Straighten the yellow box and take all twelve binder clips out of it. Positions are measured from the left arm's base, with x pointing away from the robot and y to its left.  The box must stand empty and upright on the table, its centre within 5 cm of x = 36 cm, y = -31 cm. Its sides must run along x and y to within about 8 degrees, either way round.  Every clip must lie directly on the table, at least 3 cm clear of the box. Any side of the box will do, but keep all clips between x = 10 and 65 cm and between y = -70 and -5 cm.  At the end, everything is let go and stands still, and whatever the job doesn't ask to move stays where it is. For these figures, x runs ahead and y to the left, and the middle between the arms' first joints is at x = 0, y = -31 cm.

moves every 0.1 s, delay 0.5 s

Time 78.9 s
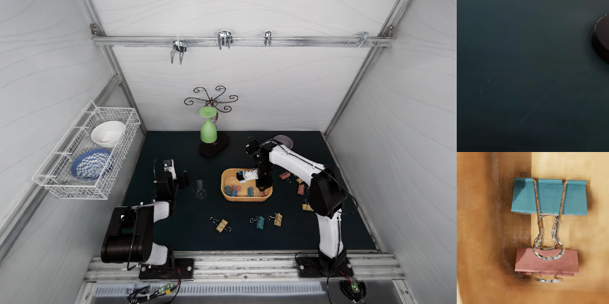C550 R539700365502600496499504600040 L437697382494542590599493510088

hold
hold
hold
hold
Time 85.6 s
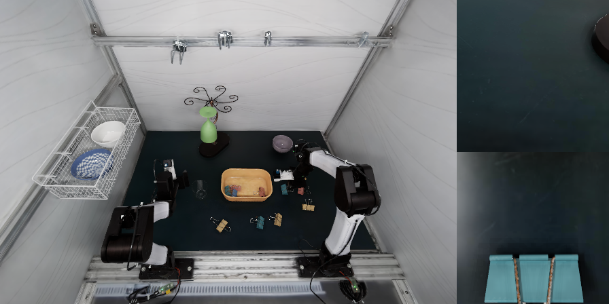C550 R576714371480598497505504600020 L437697382494542590599493510088

R504502496
R503500498
R502499499
R501499499
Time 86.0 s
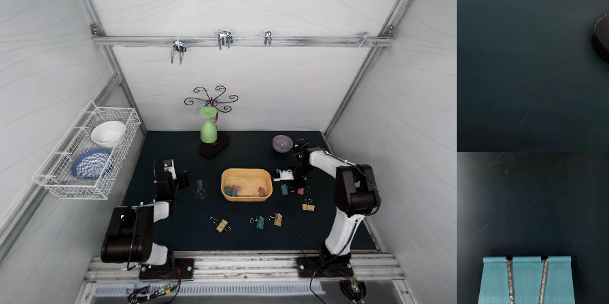C550 R576714372480598499504502600033 L437697382494542590599493510088

hold
R500498500
R500498500
R500498500
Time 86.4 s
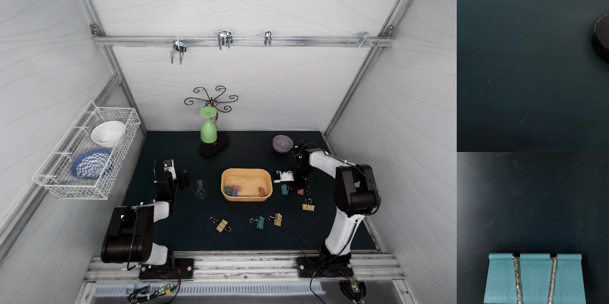C550 R576715371481598498503503600033 L437697382494542590599493510088

R500498500
R500498500
R500498500
R500498500
R503479498
R505459495
R489442495501500498500
R471434496502499496500
R445457494500498493500
R427484490497497490500
R424507487495500488506
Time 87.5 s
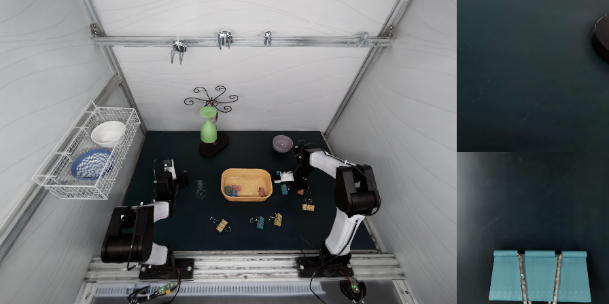C550 R577713370482598497503504600033 L437697382494542590599493510088

R428518490495502486506
R445520494496505487505
R459515497498506489500
R480509499499506493500
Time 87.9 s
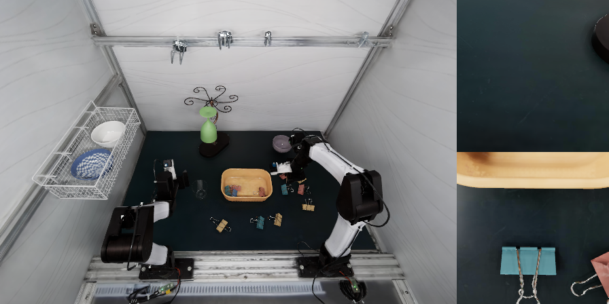C550 R566695371485599503497497600033 L437697382494542590599493510088

R494506502500506495500
R501505502499505496500
R500506503499503497500
R499505503499502498500
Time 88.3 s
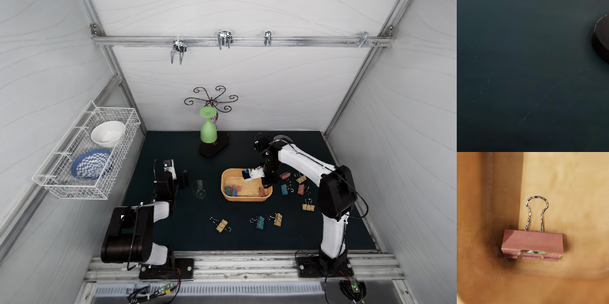C550 R541698366495600499491500600039 L437697382494542590599493510088

R498506503
R498506503
R499504501
R499502501
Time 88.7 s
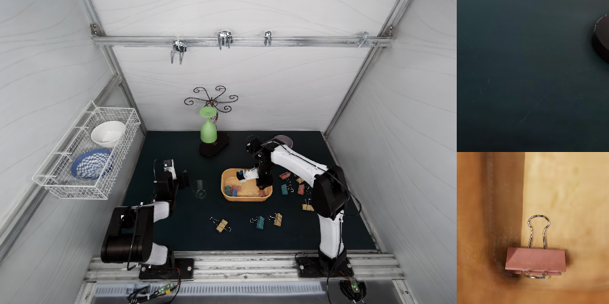C550 R538698366499600499494501600040 L437697382494542590599493510088

hold
hold
hold
hold
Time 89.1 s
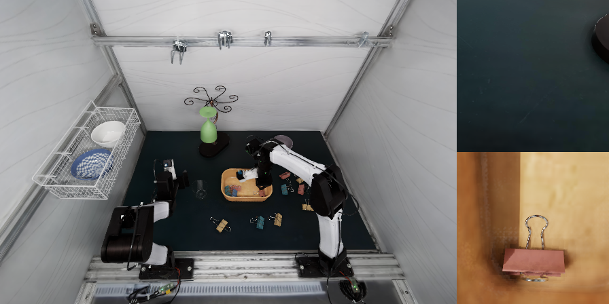C550 R538699366500600499496501600040 L437697382494542590599493510088

hold
R499515503500502500500
R497530506500505500500
R498539505500505500500
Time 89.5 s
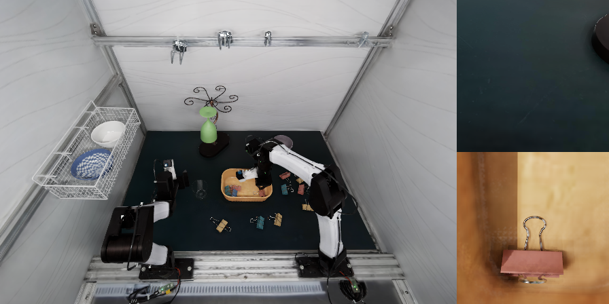C550 R538700367501600499496501600040 L437697382494542590599493510088

R499543503500503500500
R500531501
R499520502503501502500
R499511502503501502500
R499506502
R499503502502500501495
R500503501502500501495
